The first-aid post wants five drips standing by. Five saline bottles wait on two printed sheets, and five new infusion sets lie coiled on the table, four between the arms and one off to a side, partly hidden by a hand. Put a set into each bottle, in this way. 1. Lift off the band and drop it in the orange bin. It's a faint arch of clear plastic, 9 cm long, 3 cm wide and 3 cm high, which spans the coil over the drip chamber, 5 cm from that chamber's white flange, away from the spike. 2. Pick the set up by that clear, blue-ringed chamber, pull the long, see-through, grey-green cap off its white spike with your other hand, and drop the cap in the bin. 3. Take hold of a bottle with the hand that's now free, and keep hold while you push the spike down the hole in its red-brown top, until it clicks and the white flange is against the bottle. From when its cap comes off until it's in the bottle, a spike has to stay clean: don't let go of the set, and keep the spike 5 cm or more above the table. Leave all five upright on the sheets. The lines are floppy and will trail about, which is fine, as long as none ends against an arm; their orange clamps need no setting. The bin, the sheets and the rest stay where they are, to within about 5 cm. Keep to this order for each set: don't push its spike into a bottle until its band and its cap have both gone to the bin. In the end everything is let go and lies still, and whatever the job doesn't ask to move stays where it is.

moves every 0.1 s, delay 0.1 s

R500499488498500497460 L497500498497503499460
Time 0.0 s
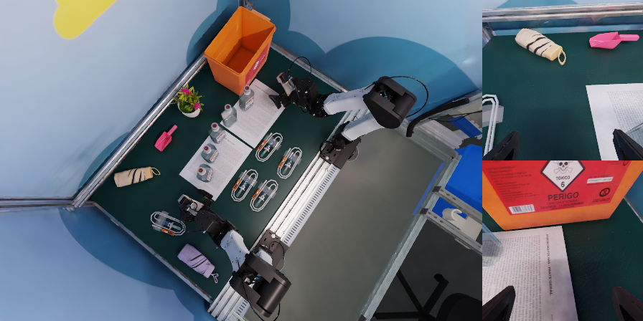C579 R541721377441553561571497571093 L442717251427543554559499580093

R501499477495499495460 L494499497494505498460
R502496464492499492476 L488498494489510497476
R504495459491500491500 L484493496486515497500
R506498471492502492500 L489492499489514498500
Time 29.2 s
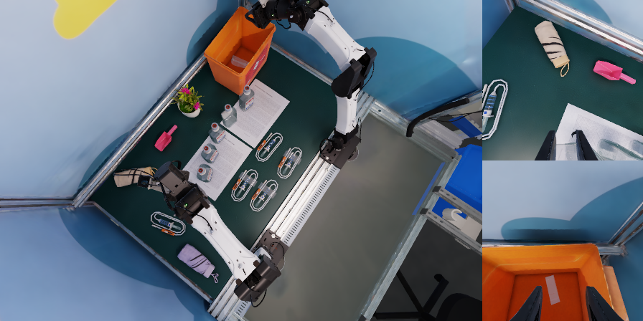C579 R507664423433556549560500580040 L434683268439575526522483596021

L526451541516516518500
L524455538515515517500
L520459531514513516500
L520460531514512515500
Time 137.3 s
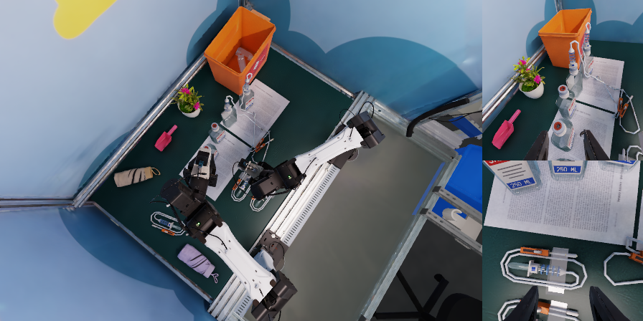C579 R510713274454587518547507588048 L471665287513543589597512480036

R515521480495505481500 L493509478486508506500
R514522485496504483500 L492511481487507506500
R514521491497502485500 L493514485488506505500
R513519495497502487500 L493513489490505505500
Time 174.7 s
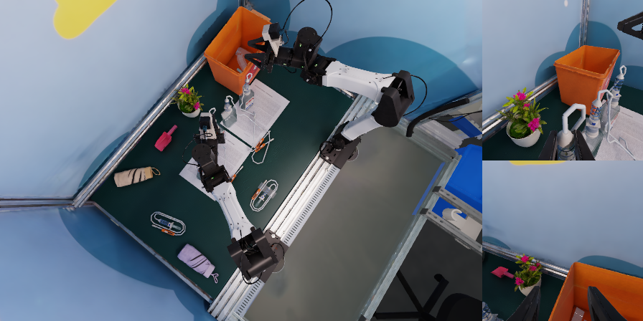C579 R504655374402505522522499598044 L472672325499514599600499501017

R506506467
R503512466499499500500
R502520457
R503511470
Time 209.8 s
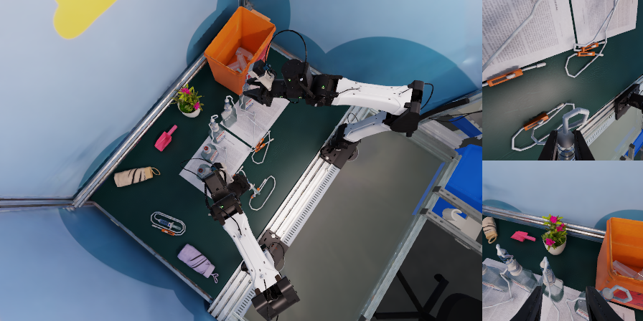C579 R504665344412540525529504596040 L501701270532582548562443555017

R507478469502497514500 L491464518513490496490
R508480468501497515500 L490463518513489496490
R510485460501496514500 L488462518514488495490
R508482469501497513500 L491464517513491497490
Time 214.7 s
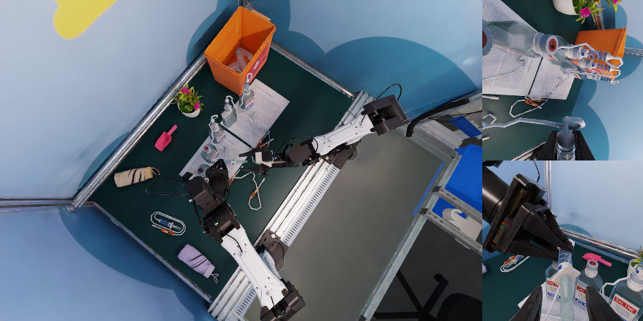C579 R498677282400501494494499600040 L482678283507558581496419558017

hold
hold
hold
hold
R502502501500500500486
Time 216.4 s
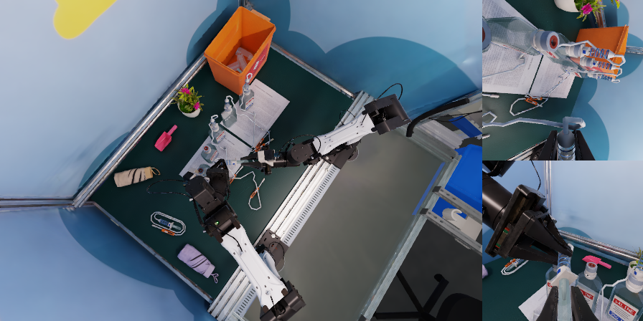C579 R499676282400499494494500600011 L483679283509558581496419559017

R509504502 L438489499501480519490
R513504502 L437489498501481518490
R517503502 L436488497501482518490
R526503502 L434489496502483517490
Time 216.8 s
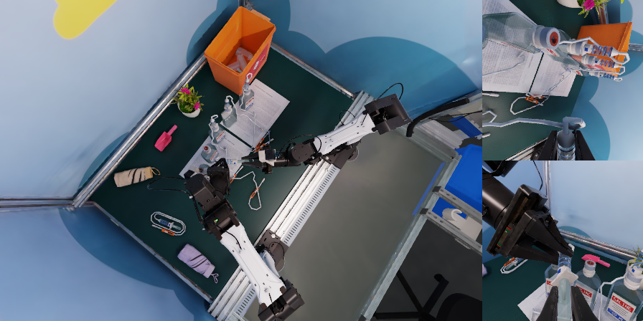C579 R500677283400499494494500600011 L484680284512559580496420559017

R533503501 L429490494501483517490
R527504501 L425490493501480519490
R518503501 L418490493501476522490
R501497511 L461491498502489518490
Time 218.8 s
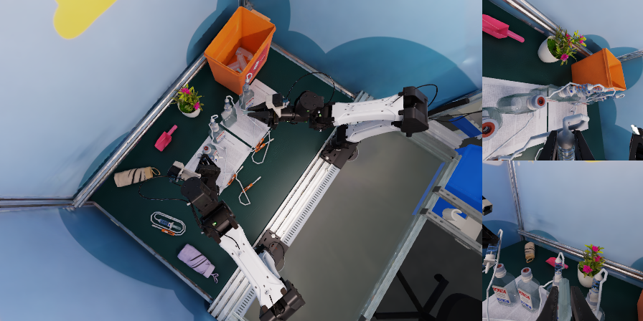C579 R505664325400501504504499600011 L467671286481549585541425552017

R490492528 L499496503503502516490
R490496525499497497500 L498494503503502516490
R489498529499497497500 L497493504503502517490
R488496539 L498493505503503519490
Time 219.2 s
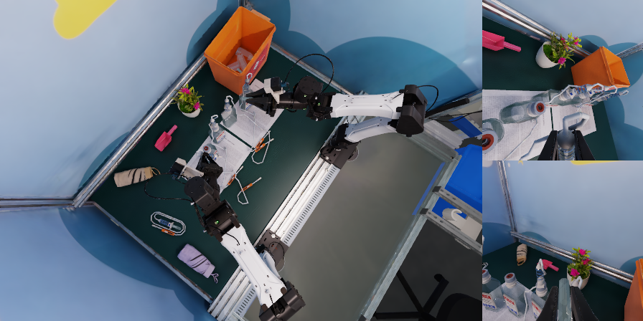C579 R503661336400502506506500600011 L468671288479546586552430550017

R490496529 L498494503503502516490
R491496527500498499500 L498495504503502516490
R490497529 L498495504504502517490
R489497540500499498500 L498496506504503519490
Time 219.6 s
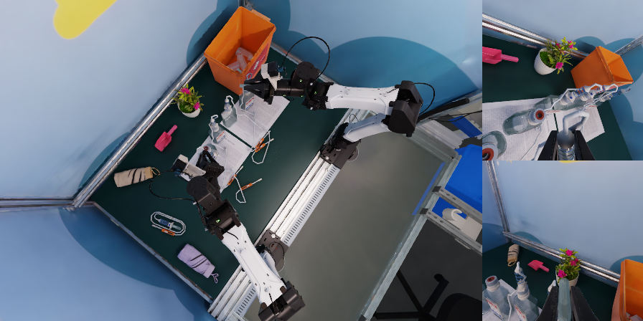C579 R502660347400502507507500600011 L467670289477542588562437547017

R490498531 L498496504504502516490
R491500529 L497495505504502517490
R490502531499498498500 L497496506504502517490
R489503541 L497498507503503519490
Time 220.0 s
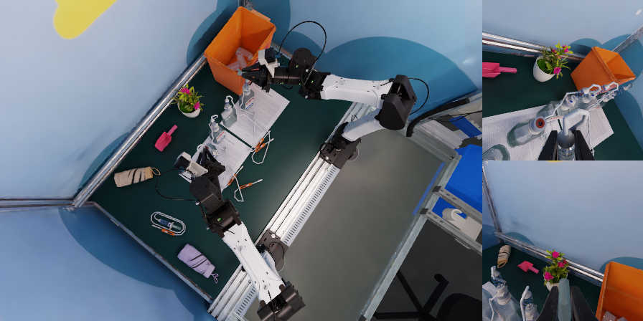C579 R500659358400503508508500600011 L467670291475537590572445543017

R491504533 L497499506503502515490
R491505531499499498500 L496501507503502515490
R491506532 L496503508502502516490
R489506542500500499500 L496506509502503517490
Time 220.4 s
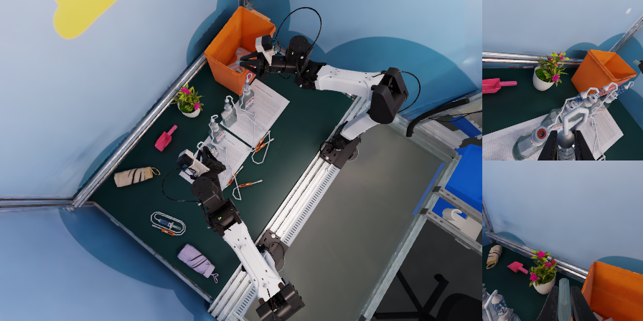C579 R498660371401504510510500600011 L467669293474531592581455538017

R491507534 L497505507502502514490
R492507533 L497504506502502515490
R491505534499499499500 L497502507503502516490
R490505543 L497503508503503518490
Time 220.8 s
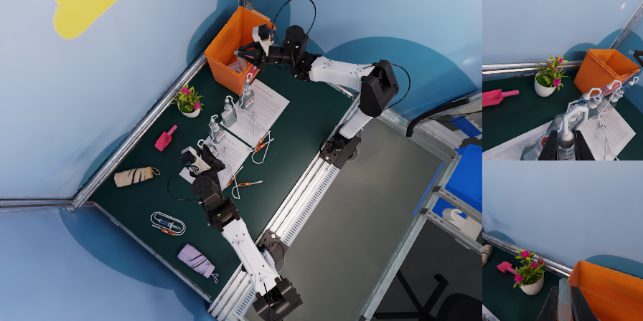C579 R497662381401504512512500599011 L466669295474528593586464535017

R492507534 L497504507502502514490
R493511530498499498500 L498504506502502514490
R493510525498499497500 L499502506503502513490
R492507527 L500502505503502512490
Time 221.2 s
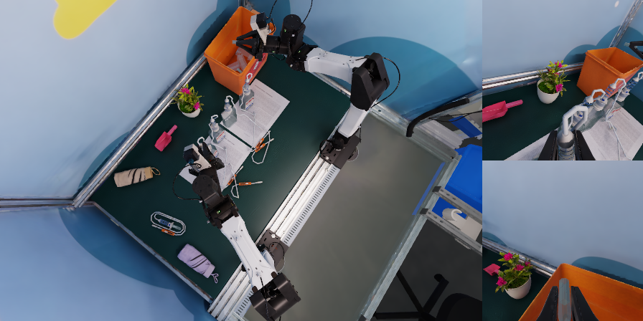C579 R495663392401504513513500599011 L465670297474523594591475532017

R494509526 L500504505502502510490
R495511522 L501504504502502509490
R495511518 L501504504502502508490
R495510515498499498500 L502504503501502507490
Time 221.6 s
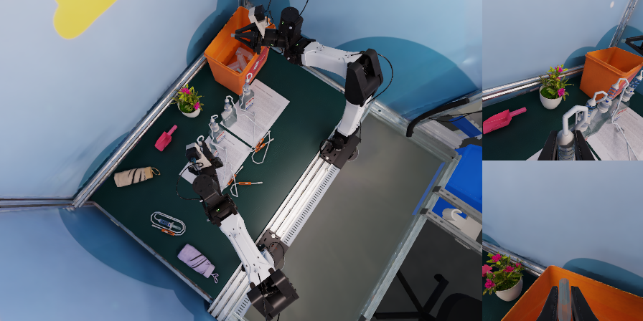C579 R494663399401504514514500599011 L464669298473520594594482530017

R495509514 L502505502501501506490
R496508511 L502505504502502509490
R497508508 L502506507502504513490
R497508506 L501508509502505515490
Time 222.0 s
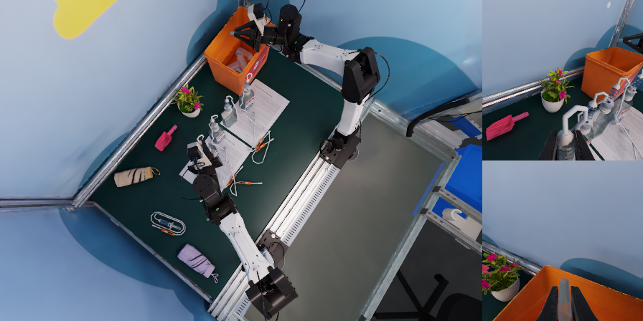C579 R493664401401504513513500599011 L464669299474518595595488529017

R497507506 L502506506502504512490
R497507506 L503503503502502508490
R497507506 L503501500502501505490
R498507505 L503501500502501504490
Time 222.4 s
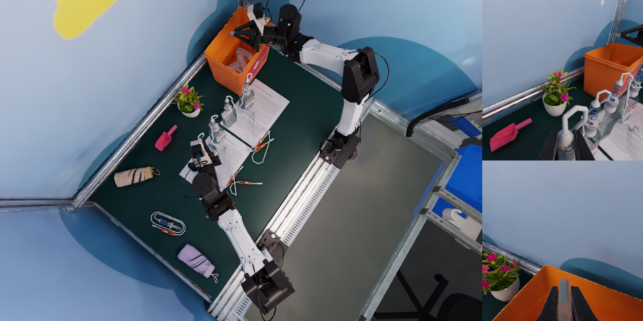C579 R493664402401505513513500599011 L463670301475515596597497525017

R499506503 L503503499502501503490
R500503501 L503504499
L503504499
L502501500
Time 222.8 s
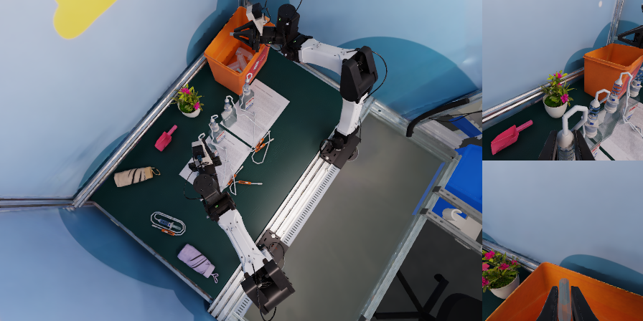C579 R493666403401507513513501599011 L464671301476514596597499525017

R500498500
hold
hold
L500502500
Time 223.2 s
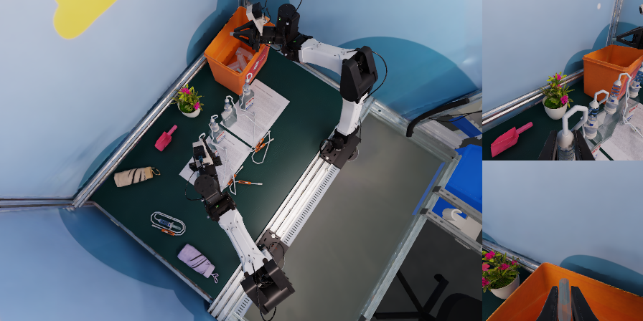C579 R493666403401506513513501599011 L464670301476512596597500525017

L500502500
R500499500500501500534 L500502500
R500499500500501500534 L500502500
R500499500500501500520
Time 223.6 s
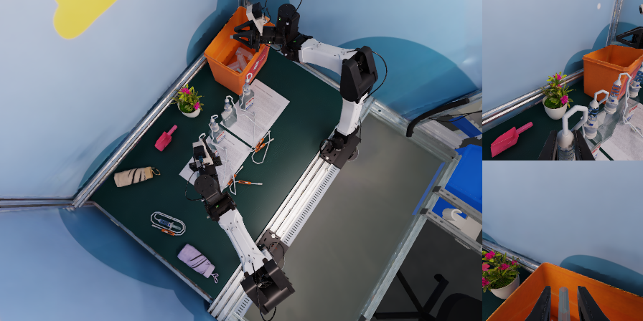C579 R493666403401506513513501599033 L464670301476512596597500525017

hold
L500502500
hold
R503497489500499500500
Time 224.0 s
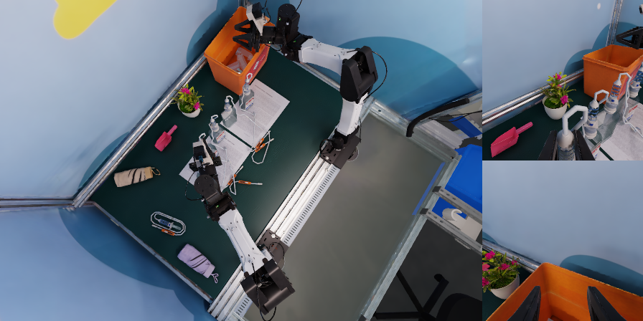C579 R493666403401506513513501599043 L464670301476512596597500525017

R506496478
R510493464500497500500
R513485455502497502500
R512475448503495503500
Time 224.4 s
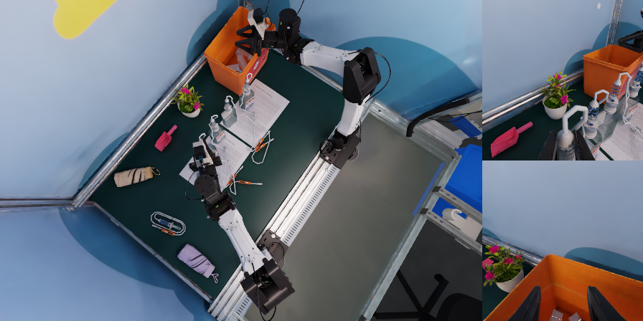C579 R495669398401510512512504599043 L464670301476512596597500525017

R509476462504497504500
R509480464503497504500
R510486463502497503500
R512490455501497501500
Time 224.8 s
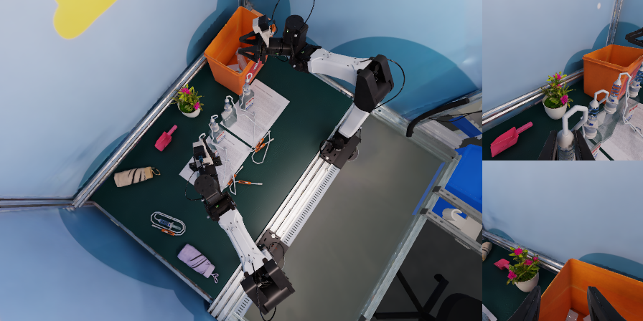C579 R498664386401507508508502600043 L464671301476512596597500525017

R509486464502497502500
R509485463502497503500
R509491461501497502500
R509497453500497501500
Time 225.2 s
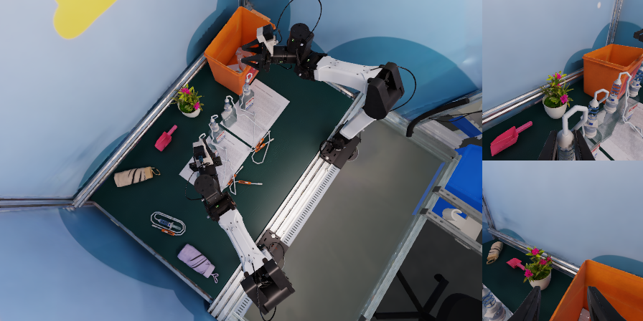C579 R500661375400506505505501600043 L464671301476513596597499524017

R507494464
R505494465501498502500
R503499464500498501500
R502505455500497501500
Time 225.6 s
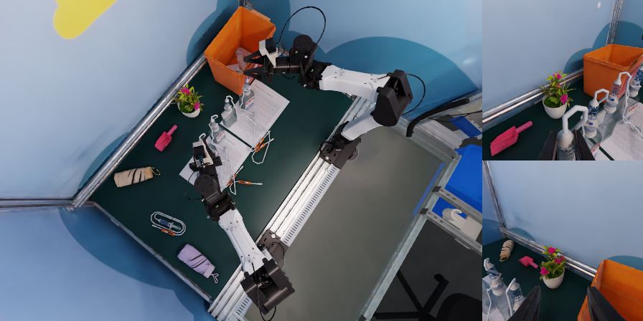C579 R502661363400506501501500600043 L464671301476513596597499524017

R502501465
R501501468500498503500
R499502468500499503500
R497508460500498503500
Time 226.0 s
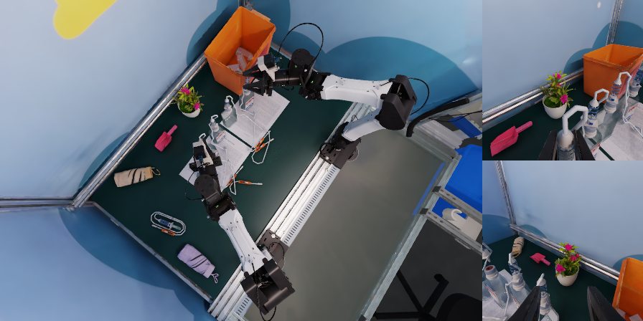C579 R501664351400508497497500600043 L464671301476513596597499524017

R498503467500498503500
R497503472500499504500
R494504472500500504500
R492510466500499504500
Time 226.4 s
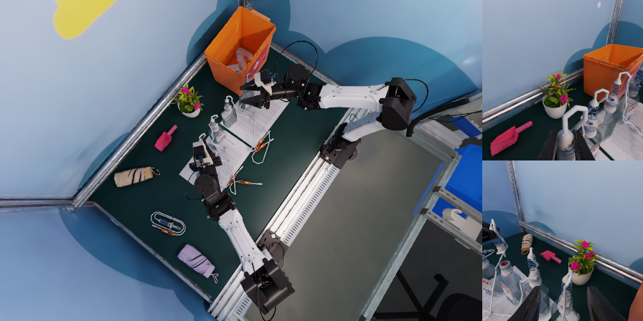C579 R499668340401508493493500600043 L464671301476513596597499524017

R493509472499498503500
R491514477
R488519476498500502500
R485525470498499501500
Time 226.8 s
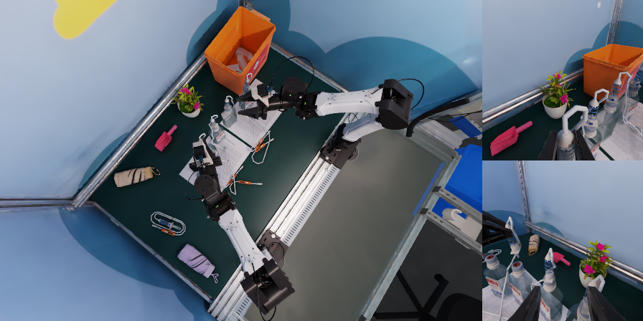C579 R496671331401506490490499600043 L464671301476513596597499524017

R489519476
R490517479499499502500
R489515477499499504500
R485521470499498503500
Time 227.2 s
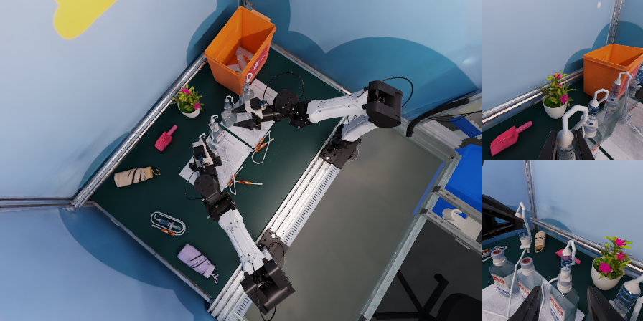C579 R491678322401507488487499599043 L464671301476513596597499524017

R490519474
R490517477498499502500
R488514476498499504500
R486518472498499503500
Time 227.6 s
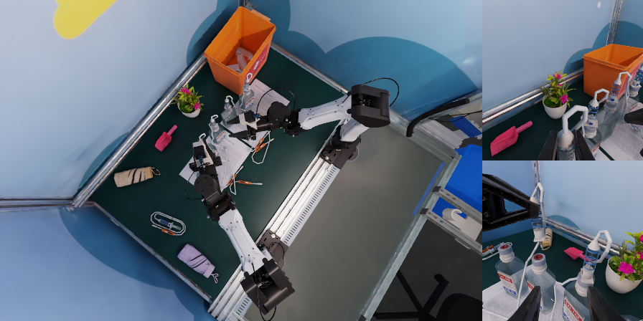C579 R487685314402508484484499599043 L464671301476513596597499524017

R488514475498498503500
R486504484498499504500
R484497490498500506500
R484498491498500505500
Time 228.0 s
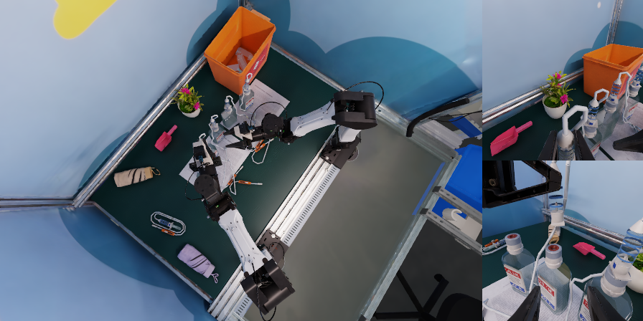C579 R483693306402509482481499598043 L464671301476513596597499524017

R487503490498499504500
R490503491498499503500
R491501492498499503500
R492500492498499503500
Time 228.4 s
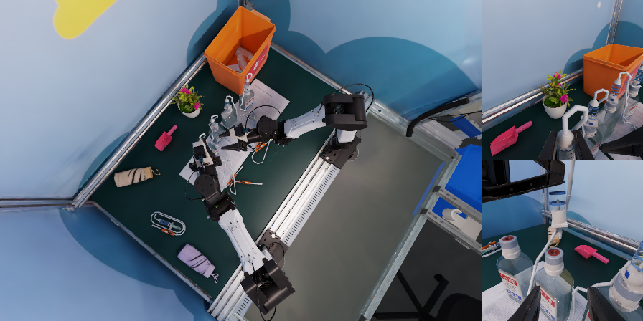C579 R478696305402508481481499598043 L464671301476513596597499524017

R493499492498499503500
R493501492498499503500
R494502492498499502500
R495500493498499502500
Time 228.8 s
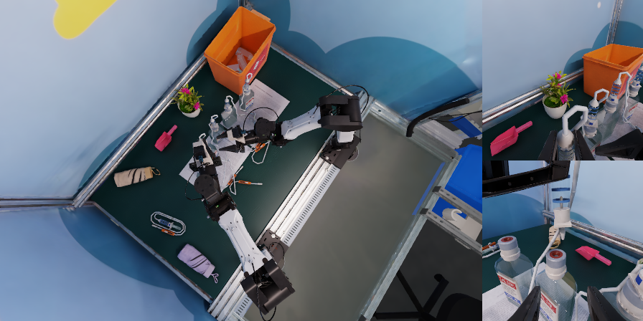C579 R476697304402507481480498598043 L464671301476513596597499524017

R498498495
R499497496498499502500
R499497496
R499497496
R499497496
R500498496
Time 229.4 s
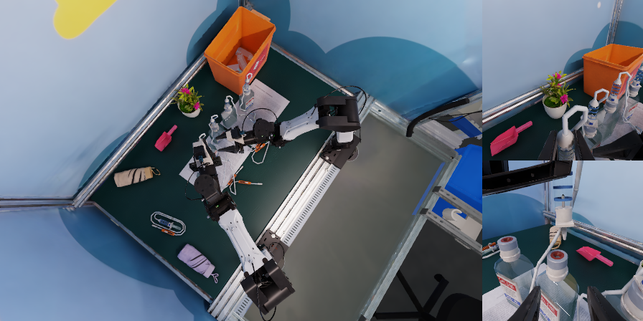C579 R475697303402506480480499598043 L464671301476513596597499524017

R500499496
R500500497
hold
hold
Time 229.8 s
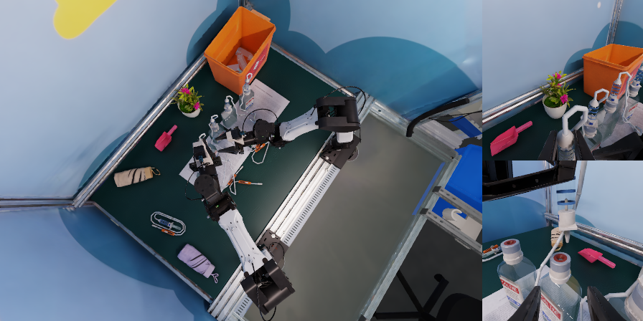C579 R475696302402505480479500598043 L464671301476513596597499524017

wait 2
R494500498500500500492 L500502500498500499490
R489500497500501500492 L500505499
R483500495500500500495 L500506498497500499490
R482503495 L500506498497500499490
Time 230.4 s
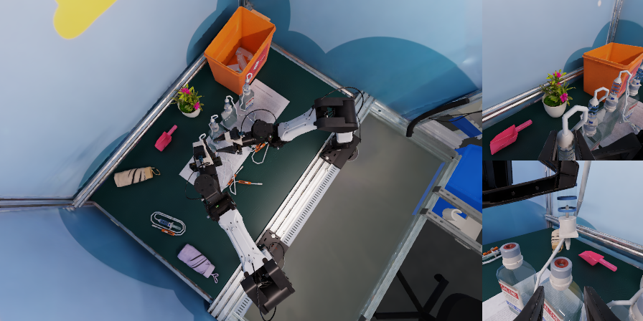C579 R473695301402503479479500598036 L464672301476514596597499524017

R483505496 L500506498497500499490
R488508498500502496500 L500504498
R490509499500502496500 L500504498497500500490
R491510500500502496500 L500503498
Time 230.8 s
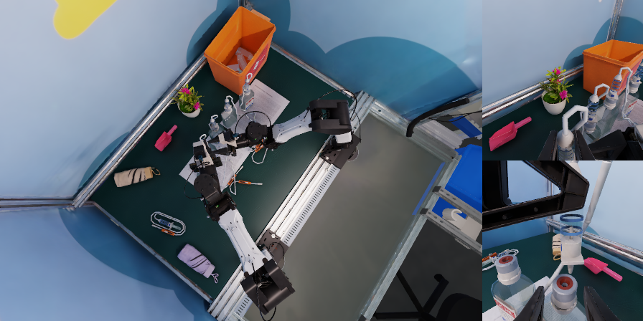C579 R468694299402501478478499598036 L464673301476516596597498525017

R491510501500501496500 L500503498
R491510501500501496500 L500502498
R491509501501501496500 L499501498498500501490
R491509500501501496500 L499502498
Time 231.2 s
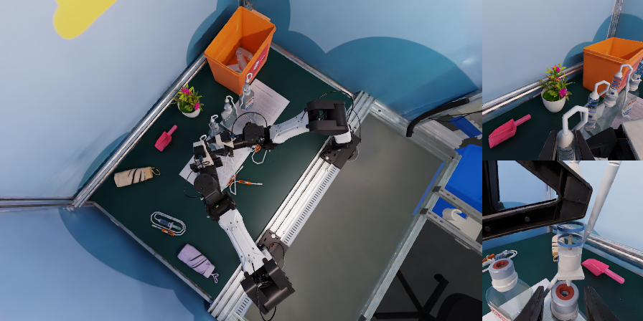C579 R465695299402501479479500598036 L465674301476518596597498525017

R495509500501501496500 L499501498
R498509501501501496500 L499499498
R500509502501501496500 L499498498
R500509502501501496500 L499498498
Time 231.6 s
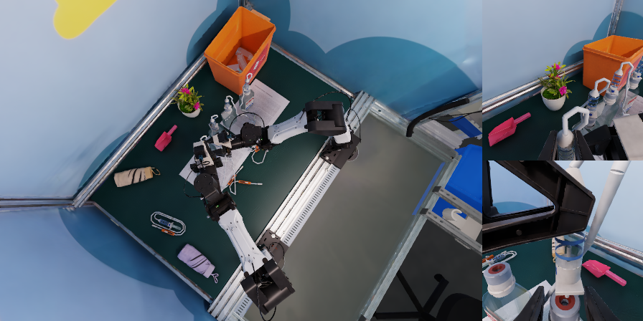C579 R463695298402502478478500598036 L465675301476519595597498524017

R500508502501501497500 L499498499
R500508502501501497500 L500497499
R500507502501501497500 L500496499
R500506502 L500496499
